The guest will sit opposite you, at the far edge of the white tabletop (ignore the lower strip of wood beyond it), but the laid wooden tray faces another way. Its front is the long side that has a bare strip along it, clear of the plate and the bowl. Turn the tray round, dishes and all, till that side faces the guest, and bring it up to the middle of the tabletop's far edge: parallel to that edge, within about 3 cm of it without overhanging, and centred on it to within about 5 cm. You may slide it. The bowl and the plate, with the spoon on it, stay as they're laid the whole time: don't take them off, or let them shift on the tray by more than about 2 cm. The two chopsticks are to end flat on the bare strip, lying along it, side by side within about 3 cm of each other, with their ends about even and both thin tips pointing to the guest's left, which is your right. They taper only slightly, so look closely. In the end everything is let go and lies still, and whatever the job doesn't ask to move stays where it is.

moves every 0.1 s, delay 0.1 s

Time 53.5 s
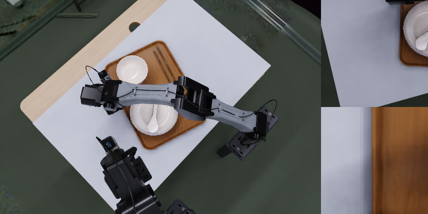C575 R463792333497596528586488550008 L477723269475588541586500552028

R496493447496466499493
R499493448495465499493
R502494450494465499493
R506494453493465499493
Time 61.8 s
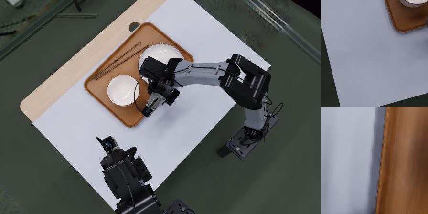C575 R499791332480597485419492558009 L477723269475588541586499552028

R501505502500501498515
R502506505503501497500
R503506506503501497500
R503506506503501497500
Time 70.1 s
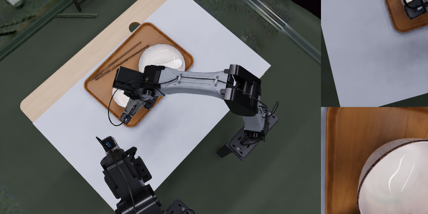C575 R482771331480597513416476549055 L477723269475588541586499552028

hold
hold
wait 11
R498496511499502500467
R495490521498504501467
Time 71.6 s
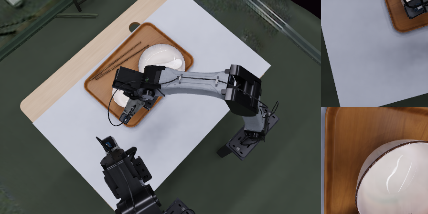C575 R482770331480597513416476549047 L477723269475588541586499552028

R487487541497509504484
R484491560495513505500
R484499571494515506500
R483504572494515507500
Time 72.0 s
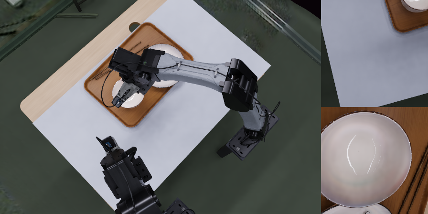C575 R476763344474596513424472559023 L477723269475588541586499552028

R483510570494514507500
R482514568494514507500
R486533556492513502500
R490551544490512497500
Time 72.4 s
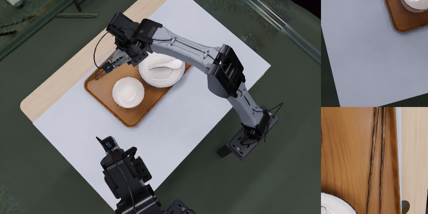C575 R469764369468593515438467571023 L477723269475588541586499552028

R496555523490508493500
R500550510492505493500
R502528504495503496500
R502512504497502499500
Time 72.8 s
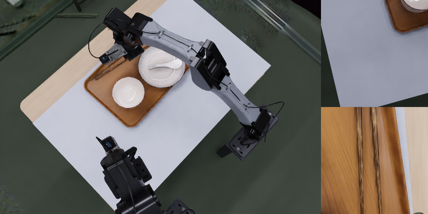C575 R467780376475596509442477578023 L477723269475588541586499552028

R501505504
R503506504
R503507504
R504509504
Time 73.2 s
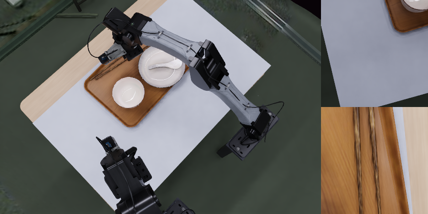C575 R467779376474596509443477579023 L477723269475588541586499552028

R504509504
R504507503
R502504501
hold
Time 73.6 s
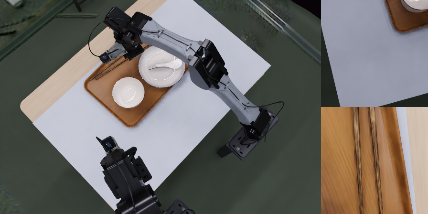C575 R467781377475597508443479580023 L477723269475588541586499552028

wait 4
R501510499499500498500
R502517499498500497500
R502519499498500497500
R501515499
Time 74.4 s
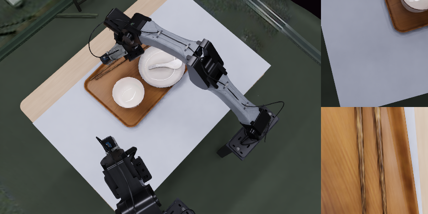C575 R468785377478597506443482580023 L477723269475588541586499552028

R500510500499500499500
R501509499499500498500
R502512499
R500507500
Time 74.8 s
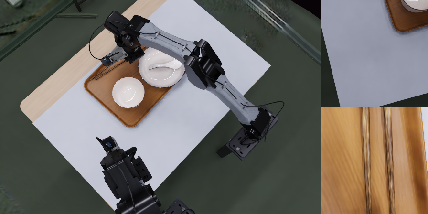C575 R469789377480598505443484580023 L477723269475588541586499552028

R500503500
R500504500500500499500
R501505500
R501506500
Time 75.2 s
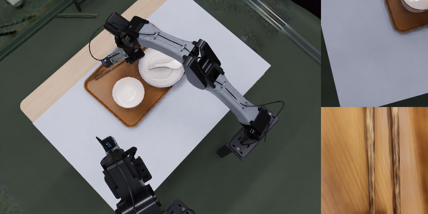C575 R469791376481598504443486581023 L477723269475588541586499552028

R500504500
R500504500
R501504500
R501504500
R501504500
R501504500
R501504500
R501504499
R502504499
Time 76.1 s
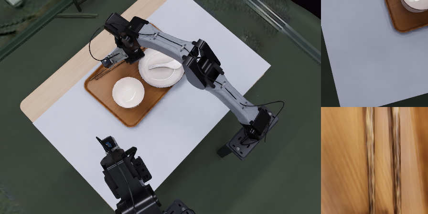C575 R469792377481598504443485581023 L477723269475588541586499552028

R502504499
R502504499
R502504499
R502504499
R502504499
R502503499
R501502500
R501502500499500498478
R501502500499500499478
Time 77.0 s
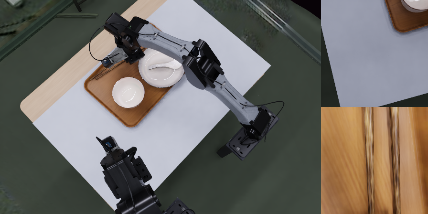C575 R469792377481598504443486581014 L477723269475588541586499552028

R500500501500500499495
hold
hold
hold
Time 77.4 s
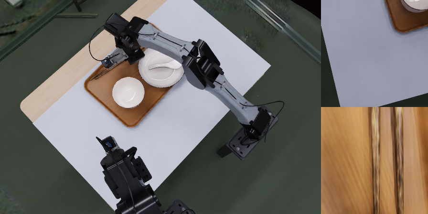C575 R469792376481598503443486581004 L477723269475588541586499552028

R498492502501500501497
R497485502502500502497
R497482503502500503497
R496480504503500503497
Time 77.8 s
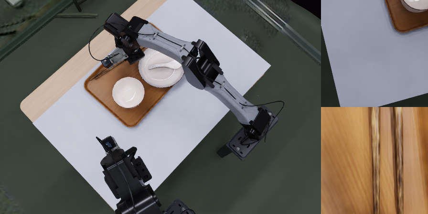C575 R469792376482598503443487581004 L477723269475588541586499552028

R496481504503499504497
R495482504503499504497
R493483501504497504497
R490483499505494505497
R488484498506492505497
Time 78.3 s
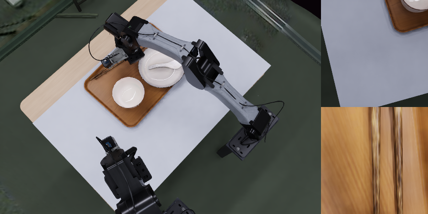C575 R468792377481598504442486581004 L477723269475588541586499552028

R489485496506490505497
R490484495505491504497
R494484494504493503497
R495484494503495502497
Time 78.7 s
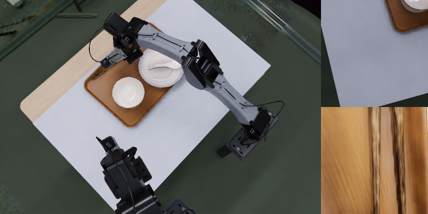C575 R466792378478597506439482577004 L477723269475588541586499552028

R496484494502496502497
R495484494502496502497
R495484494502496502497
R495484494502497502497
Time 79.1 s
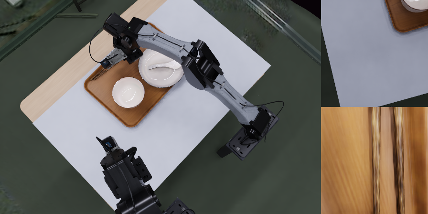C575 R466792377478597506438481576004 L477723269475588541586499552028

R497484496502498502497
R499485501502500503497
R500486504502501503497
R499490505
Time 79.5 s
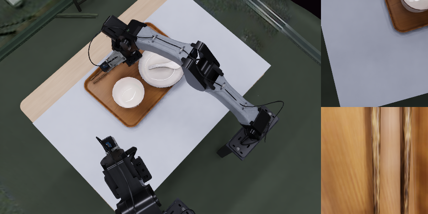C575 R465790375477597506435480574004 L477723269475588541586499552028

R500496504
R500501503
R501502502
hold
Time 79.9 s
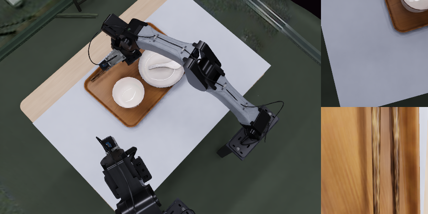C575 R465788375476597507436478574004 L477723269475588541586499552028

hold
hold
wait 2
R497499505502496502497
R495498508504492503497
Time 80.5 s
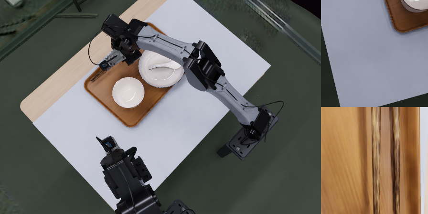C575 R464788375475597507436478573004 L477723269475588541586499552028

R496498507504492502497
R500502504501494500497
R501506501500496499497
R501506501
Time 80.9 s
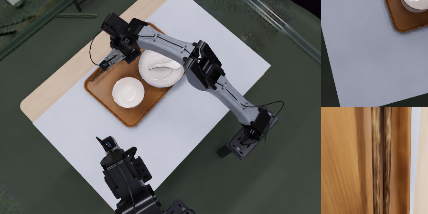C575 R463788377473596509432474569004 L477723269475588541586499552028

R501509500
R502512500498499499497
R503513499498499498497
R503512499498499498497
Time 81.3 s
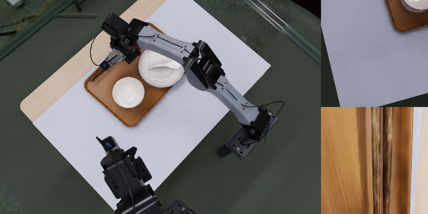C575 R463788377473596509432474568004 L477723269475588541586499552028

R503513499498499498497
R503513499498499498497
R503513499498499498497
R503512499498499498497
R502512499498499498497
R502512499
R502512499
R502511498
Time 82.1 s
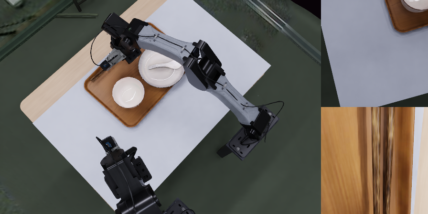C575 R463789377473596509431474568004 L477723269475588541586499552028

R501510498
R500508498
R500503499
R499499499
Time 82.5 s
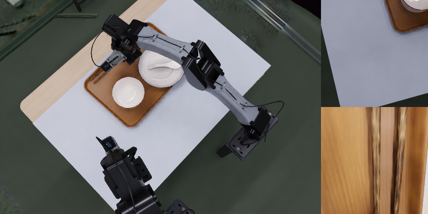C575 R464792377474596508431476568004 L477723269475588541586499552028

R499497500
R499497500
R499498500
R499497501
R499498500
R498497500
R499497500
R498498501
R498498501
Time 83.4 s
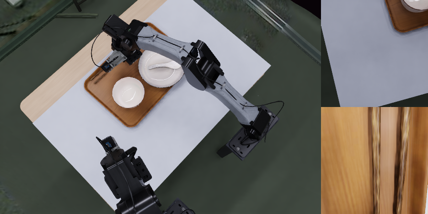C575 R464792377475596507431477568004 L477723269475588541586499552028

R498498501
hold
hold
hold
R500501500500500500514
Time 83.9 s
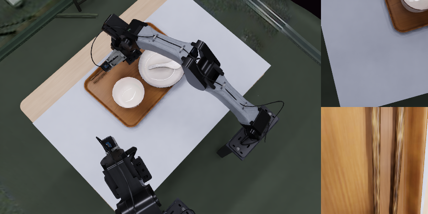C575 R464791377474596507431476568004 L477723269475588541586499552028

R500501500500500500511
R500501500500500500507
hold
hold
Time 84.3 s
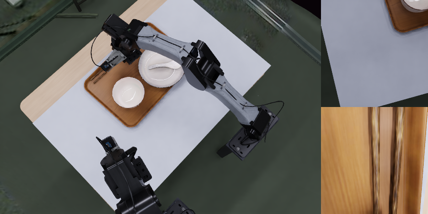C575 R464791377474596507431476568015 L477723269475588541586499552028

hold
R500496500
R499491501501500502500
R497483502502500503500
R496476502503500504500
R496471503503500505500
R495466503504500506500
R500458499504504506500
R506450496504508506500
